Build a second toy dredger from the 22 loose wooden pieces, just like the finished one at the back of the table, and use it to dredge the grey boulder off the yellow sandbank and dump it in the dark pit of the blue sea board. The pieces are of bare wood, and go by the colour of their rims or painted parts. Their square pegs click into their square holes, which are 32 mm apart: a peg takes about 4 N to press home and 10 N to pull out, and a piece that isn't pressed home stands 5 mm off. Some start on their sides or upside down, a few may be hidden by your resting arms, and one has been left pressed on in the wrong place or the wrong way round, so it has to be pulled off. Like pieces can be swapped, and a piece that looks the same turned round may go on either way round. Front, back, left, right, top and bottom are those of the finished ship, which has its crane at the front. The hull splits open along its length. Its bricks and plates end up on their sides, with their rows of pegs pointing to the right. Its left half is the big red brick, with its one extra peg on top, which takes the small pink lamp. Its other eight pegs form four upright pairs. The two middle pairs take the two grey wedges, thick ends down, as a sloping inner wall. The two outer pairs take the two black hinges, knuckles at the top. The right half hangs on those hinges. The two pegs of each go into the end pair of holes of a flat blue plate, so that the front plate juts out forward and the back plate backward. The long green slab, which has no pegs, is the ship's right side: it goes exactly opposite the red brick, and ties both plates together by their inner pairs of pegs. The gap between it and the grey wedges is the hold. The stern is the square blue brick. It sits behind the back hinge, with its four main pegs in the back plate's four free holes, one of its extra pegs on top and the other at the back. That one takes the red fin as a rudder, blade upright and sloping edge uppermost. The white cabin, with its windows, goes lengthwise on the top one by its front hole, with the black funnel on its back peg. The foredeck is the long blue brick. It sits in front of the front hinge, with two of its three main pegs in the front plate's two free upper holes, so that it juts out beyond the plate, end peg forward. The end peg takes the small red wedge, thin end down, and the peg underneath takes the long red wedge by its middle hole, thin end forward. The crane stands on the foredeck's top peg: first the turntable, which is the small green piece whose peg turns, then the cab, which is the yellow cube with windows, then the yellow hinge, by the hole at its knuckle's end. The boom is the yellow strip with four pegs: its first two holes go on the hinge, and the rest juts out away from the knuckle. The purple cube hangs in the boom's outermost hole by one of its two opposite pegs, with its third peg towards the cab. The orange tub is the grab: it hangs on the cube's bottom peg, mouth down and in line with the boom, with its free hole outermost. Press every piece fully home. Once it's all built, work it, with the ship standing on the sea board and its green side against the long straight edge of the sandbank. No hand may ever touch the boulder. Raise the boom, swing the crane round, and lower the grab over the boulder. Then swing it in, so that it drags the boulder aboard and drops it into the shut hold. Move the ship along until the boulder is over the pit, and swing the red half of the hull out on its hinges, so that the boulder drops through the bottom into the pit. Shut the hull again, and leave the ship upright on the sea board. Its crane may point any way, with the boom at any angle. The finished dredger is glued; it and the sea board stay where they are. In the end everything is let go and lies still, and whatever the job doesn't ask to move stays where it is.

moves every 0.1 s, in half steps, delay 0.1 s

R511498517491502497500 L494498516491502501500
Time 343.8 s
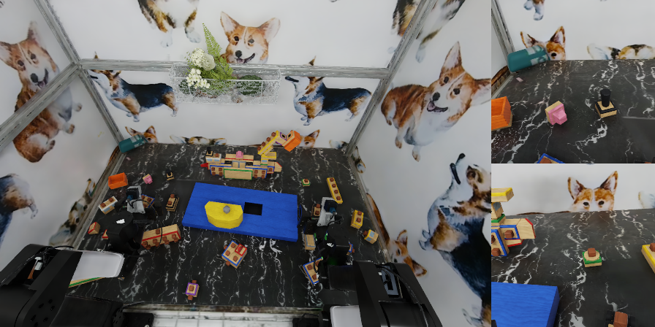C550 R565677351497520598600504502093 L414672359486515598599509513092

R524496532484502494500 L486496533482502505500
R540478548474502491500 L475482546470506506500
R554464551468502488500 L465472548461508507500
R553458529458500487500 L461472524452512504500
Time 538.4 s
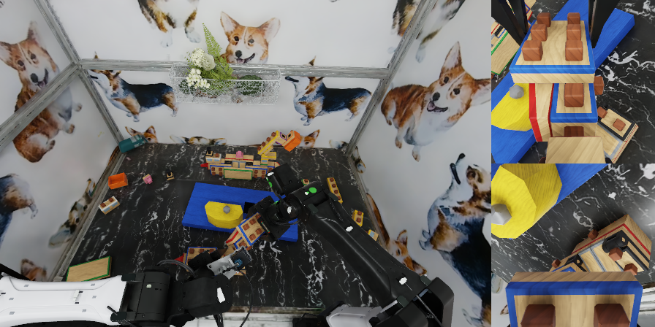C550 R508655321450586509559542431063 L492651298542561567556541428031

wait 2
L499500503
L501500504503500501490
L503502508
L506504508
L507502507
L505504504
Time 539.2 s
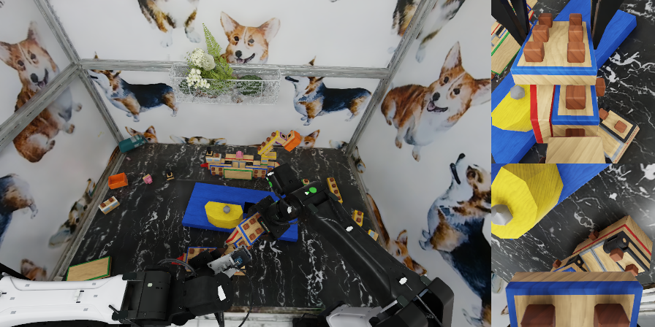C550 R508655321450586510558542431063 L492651299542561567556541428031

hold
hold
hold
hold
hold
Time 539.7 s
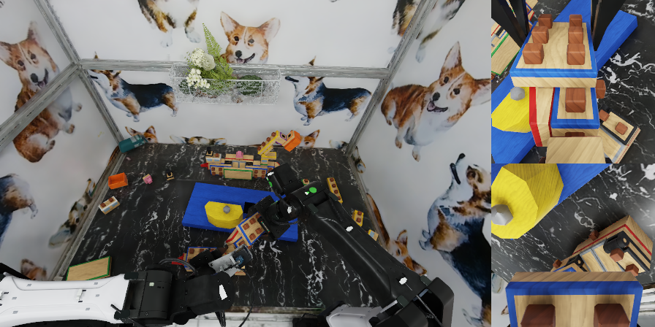C550 R508655321449586510558542431063 L493652299542561568556541428031

hold
hold
hold
R495498489498498504490 L506504506
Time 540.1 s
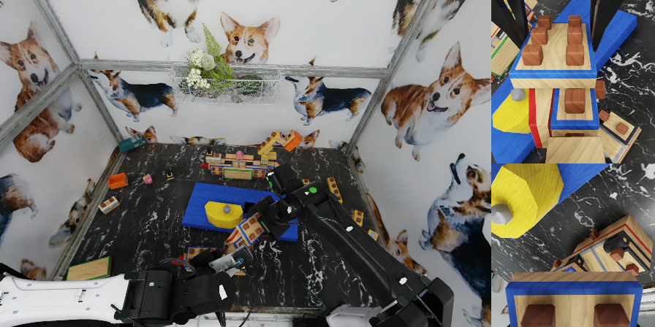C550 R508655321449586510558542431063 L493652299542561568556542428031

R489494483494496506490 L511508512
R480486470492492513490 L512508514
R471480457486488519490 L512508514501498497490
R457470437479482526490 L512508514
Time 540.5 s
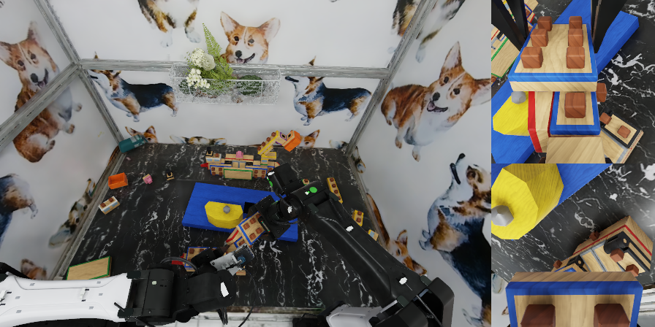C550 R509655322449586510558542431063 L494652300542560568555542428031

R446460420475478534490 L513508515501496494490
R449462421474480532490 L512506514501496494490
R450462423474480532490 L510506515501496494490
R450462423472480531490 L510506515501496494490
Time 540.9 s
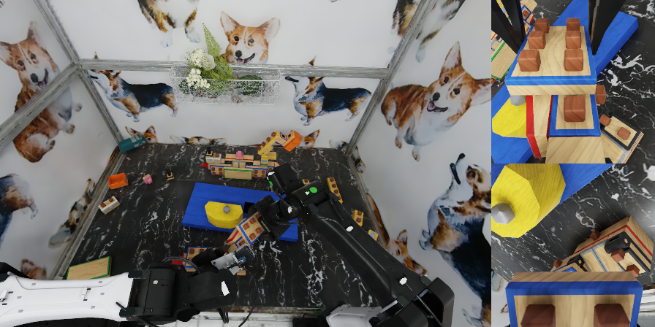C550 R508655322449585510559543432063 L494652301542560568555542428031

R450462423471480532490 L510506515500496493490
R450462423471482532490 L510506515500496493490
R449462424474482532490 L510506515500496493490
R449460424474482532490 L510506515499496496490
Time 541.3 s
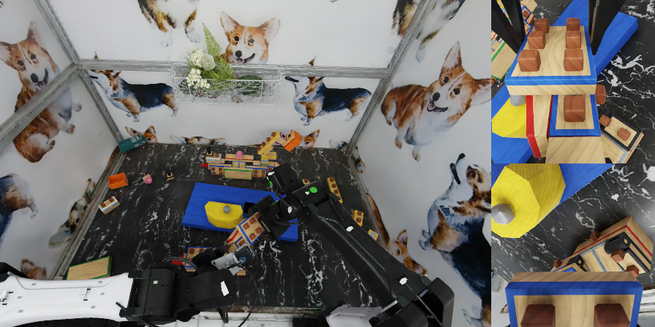C550 R508655322449585510559543432063 L494652301542560568555542428031

R450462423472480533490 L510506515499494496490
R477482462487492516490 L506502506499498498490
R505504504501502497490 L501500497498500501490
R511506512504504495490 L499500496
R517510518506506491490 L498500494
R514510517506506491490 L498500494
R513508515506504491490 L498500494
R512508514504504492490 L498500497
R512508514504504492490 L498500497
R512508514506504491490 L498500497
R512508514504504492490 L498500497
R512508514506504494490
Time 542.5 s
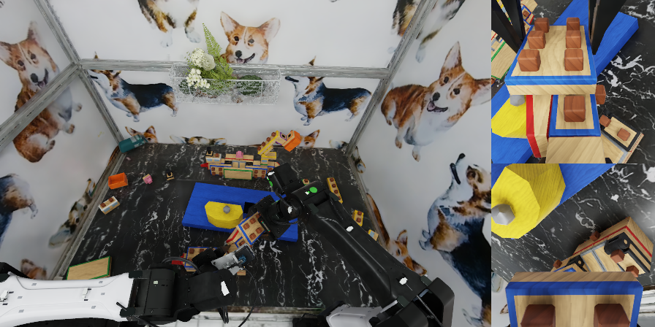C550 R509655322449586510559543432063 L494653301542560568555542428031

R511508512506504494490 L494498499
R511508512506504494490 L494498499
R509506513506504494490 L494498499
R511506512506504494490 L494498499
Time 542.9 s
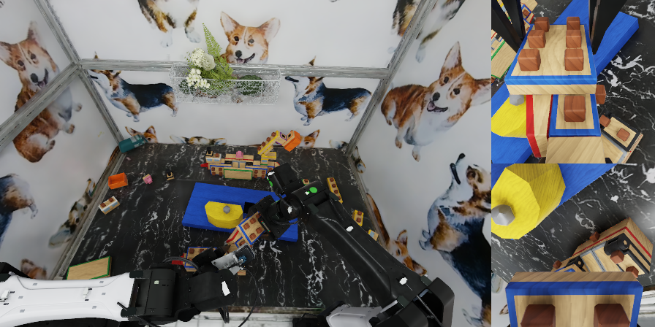C550 R509655322450586511559543432063 L494653301542560568556542428031

R506504506502502496490 L496498498499502503522
R502500499500500500490 L497498499499502503522
L483480478499502503519
R487496487494494509490 L475460456
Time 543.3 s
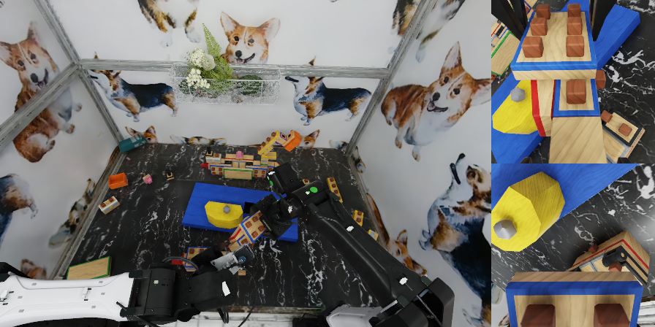C550 R511656324454588515559543432063 L493653300540562568555543428051

R479494480492492513490 L468430459497492492500
R477492477492490513490 L460410476492478488500
R475494471502466506490 L465418545487458485500
R473496463513444498490 L471438597481444486500
